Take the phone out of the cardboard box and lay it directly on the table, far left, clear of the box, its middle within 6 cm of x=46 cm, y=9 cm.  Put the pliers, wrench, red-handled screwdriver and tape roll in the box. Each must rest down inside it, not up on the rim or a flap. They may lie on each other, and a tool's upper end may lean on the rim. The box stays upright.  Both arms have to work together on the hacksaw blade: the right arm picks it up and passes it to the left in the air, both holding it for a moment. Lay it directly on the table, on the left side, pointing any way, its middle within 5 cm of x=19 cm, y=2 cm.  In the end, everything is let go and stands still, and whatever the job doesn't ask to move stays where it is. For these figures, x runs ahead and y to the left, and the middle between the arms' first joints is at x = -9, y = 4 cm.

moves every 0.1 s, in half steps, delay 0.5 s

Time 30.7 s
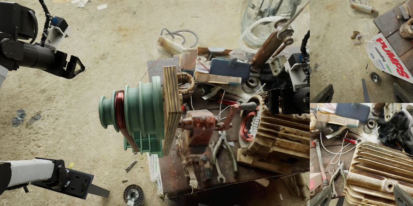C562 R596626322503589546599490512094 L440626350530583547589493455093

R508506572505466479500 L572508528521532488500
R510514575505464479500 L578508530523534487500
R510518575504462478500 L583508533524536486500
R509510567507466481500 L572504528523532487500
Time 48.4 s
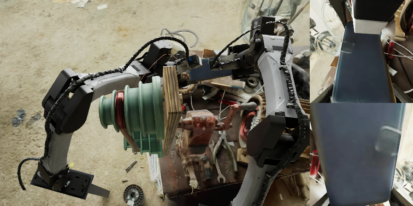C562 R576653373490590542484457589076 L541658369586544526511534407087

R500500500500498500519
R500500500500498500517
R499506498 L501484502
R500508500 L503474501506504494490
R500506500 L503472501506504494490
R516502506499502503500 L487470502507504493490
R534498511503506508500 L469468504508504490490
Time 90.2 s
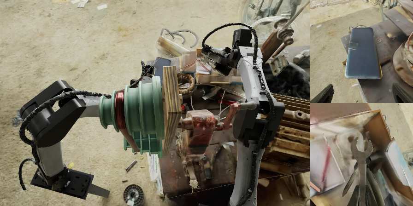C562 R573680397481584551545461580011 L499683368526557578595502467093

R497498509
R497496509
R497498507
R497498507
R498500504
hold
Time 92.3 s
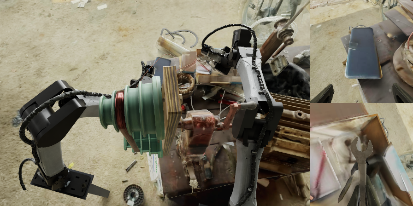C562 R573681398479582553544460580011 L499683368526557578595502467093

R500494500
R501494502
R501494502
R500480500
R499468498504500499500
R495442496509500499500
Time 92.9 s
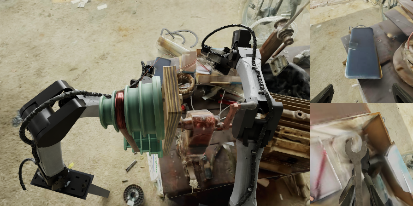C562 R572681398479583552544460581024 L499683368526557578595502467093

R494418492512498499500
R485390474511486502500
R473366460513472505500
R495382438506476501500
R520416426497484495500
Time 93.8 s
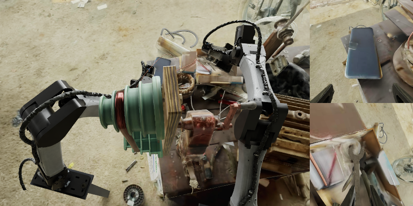C562 R569668395473580554537457582024 L499683368526557578595502467093

R528478402480502475515
R526478403482502469515
R523484417485502471507
R521502421484500470500
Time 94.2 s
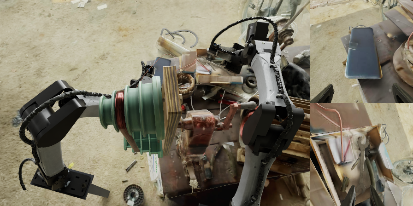C562 R576665383475585547534462586024 L499683368526557578595502467093

R520518419482498469500
R515520429484496472500
R511524442486494476500
R510522454490494478500
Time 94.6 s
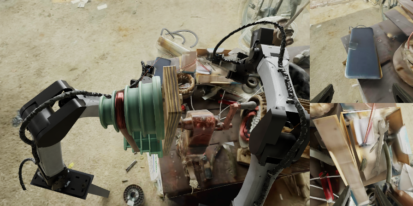C562 R579665370484591538530468590038 L499683368526557578595502467093

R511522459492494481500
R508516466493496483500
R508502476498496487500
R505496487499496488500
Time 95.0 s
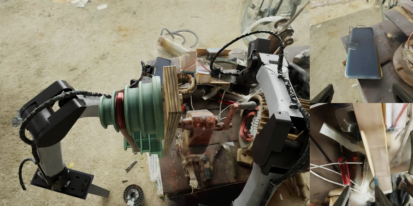C562 R581672359493596527525476594038 L499683368526557578595502467093

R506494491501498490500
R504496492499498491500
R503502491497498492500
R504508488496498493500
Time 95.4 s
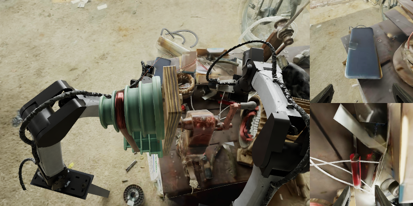C562 R581679353498598520522481596038 L499683368526557578595502467093

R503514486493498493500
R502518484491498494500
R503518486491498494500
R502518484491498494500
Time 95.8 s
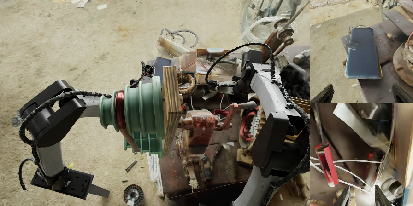C562 R582680353500598521521480596038 L499683368526557578595502467093

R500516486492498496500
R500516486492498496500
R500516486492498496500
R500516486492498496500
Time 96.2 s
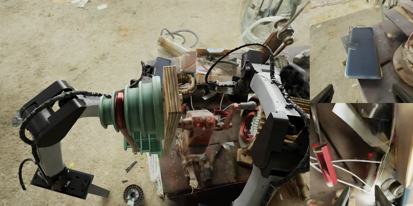C562 R582680353500598521520480596038 L499683368526557578595502467093

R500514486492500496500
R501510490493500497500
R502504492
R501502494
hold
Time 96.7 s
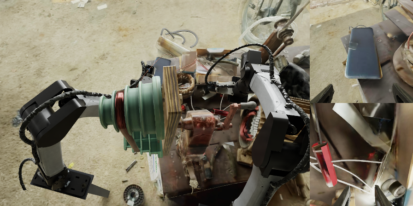C562 R582681353501598520519480596038 L499683368526557578595502467093

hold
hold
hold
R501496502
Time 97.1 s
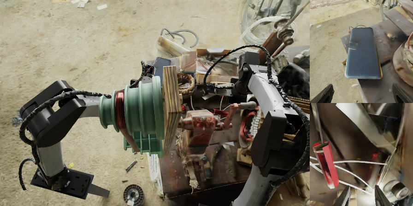C562 R582682352503598518519482597038 L499683368526557578595502467093

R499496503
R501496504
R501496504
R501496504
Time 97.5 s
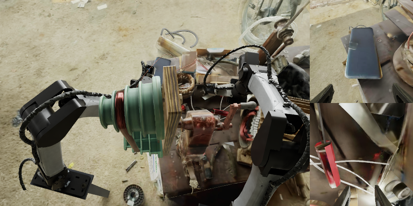C562 R582682352503599517519483597038 L499683368526557578595502467093

R487494487507498503500
R471492471509496506500
R473492470507496507500
R469476475514496507500
R471466486520496508500
R473472477520496508500
R473474482517496508500
R479476495516498506500
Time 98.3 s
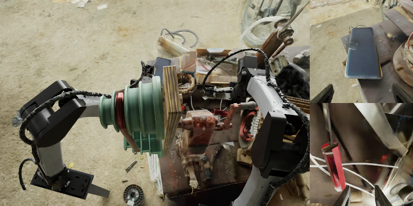C562 R580686346501599513518487598038 L499683368526557578595502467093

R482478498514498507500
R483480497514498507500
R483482490514500507500
R483480490513500505500
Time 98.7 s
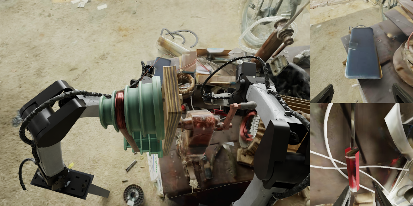C562 R577684342499598518516483597038 L499683368526557578595502467093

R482478491513500505500
R482478495513500505500
R486480497512500507500
R489480502511500505500
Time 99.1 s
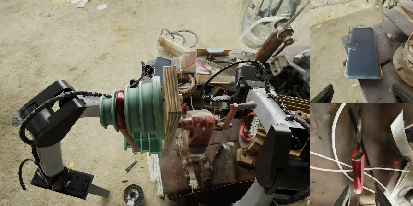C562 R576685340497598520516481597038 L499683368526557578595502467093

R492480503511500505500
R492482503511500505500
R492482503509500503500
R495482503508500504500
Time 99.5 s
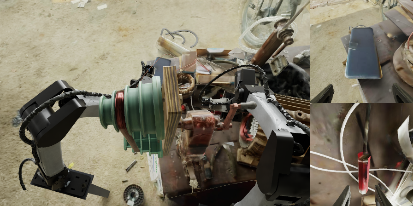C562 R574684338496598522515479597038 L499683368526557578595502467093

R498488504507502503500
R498496501
hold
hold
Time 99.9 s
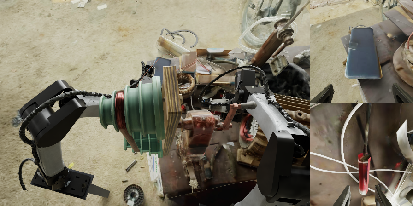C562 R574683338495597524515477596038 L499683368526557578595502467093

hold
R502520503494500499500
R503534505490502499500
R504544507488502501500
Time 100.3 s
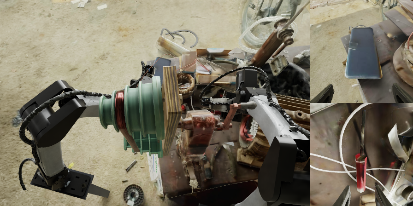C562 R573682339494596527516475595038 L499683368526557578595502467093

R504548509486502500500
R505536514490502499500
R506526516494502499500
R506524513494502499500
R505526511493502500500
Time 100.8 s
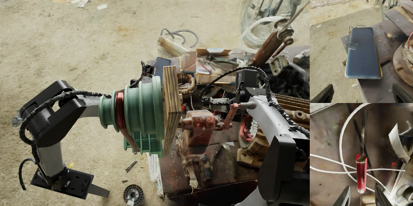C562 R573684338493597524517477596038 L499683368526557578595502467093

R506530513492502498500
R505528511492502498500
R506524508493502500500
R506520506
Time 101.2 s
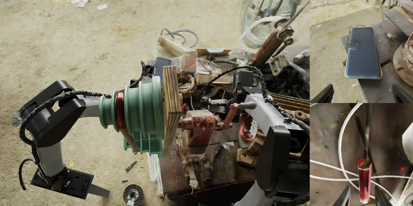C562 R573688339493597521518480596038 L499683368526557578595502467093

R506516506
R504514507
R503514505
R503514505
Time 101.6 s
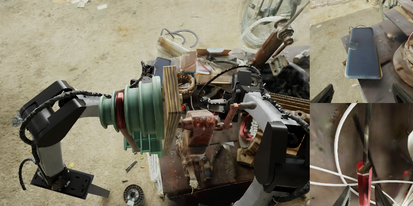C562 R573691340493598519518483597038 L499683368526557578595502467093

R503514505
R502512503
R502506499
hold
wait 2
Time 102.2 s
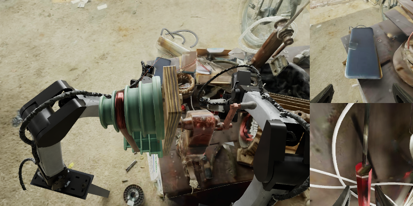C562 R573692341493598518519483597038 L499683368526557578595502467093

hold
hold
R502500499499500498462
R502500499499498498462
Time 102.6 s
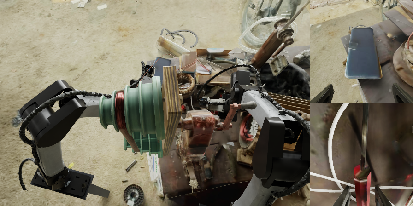C562 R573693341493598518519484597038 L499683368526557578595502467093

R502500499499500498481
R502502499501500497481
R501500502502500499481
R498484489
R494466477503498501490
R485452464496498508490
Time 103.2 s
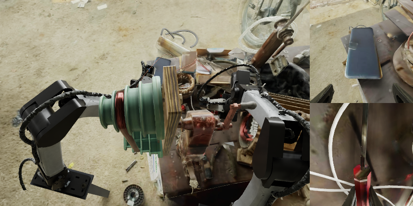C562 R573693341493598517519484597020 L499683368526557578595502467093

R479440454488498515490
R484416494500500517490
R491392540512502518490
R500378579524504518490
R509382595528506517490
